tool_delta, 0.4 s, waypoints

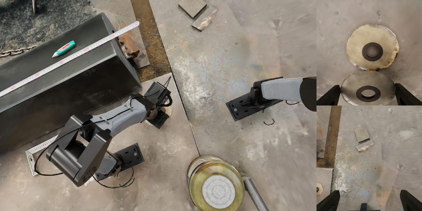R 200 440 387, -17 88 45, 93 -1 37, 92. L -143 801 76, -2 100 -2, 80 1 -60, 82. Camera 855, -15 98 14, 99 15 0

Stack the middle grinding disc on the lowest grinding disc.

R500500500 L513504494500503501459
